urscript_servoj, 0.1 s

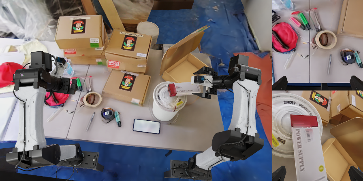R joints -12 97 107 -85 -42 -106, 352 -260 289, 34 62 -71, 90 0 43, 95. L joints 13 77 97 -85 5 12, 272 346 290, 42 1 -91, -1 -100 -2, 95. Camera -81 -5 916, 50 3 -86, 9 -100 2
servoj([-0.2178, 1.6933, 1.8644, -1.4765, -0.7409, -1.8462]) # right
rq_move(0) # right
servoj([0.2197, 1.3503, 1.6851, -1.4802, 0.0878, 0.2133]) # left
rq_move(0) # left

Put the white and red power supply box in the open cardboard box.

servoj([-0.2171, 1.6922, 1.8603, -1.4910, -0.7459, -1.8441]) # right
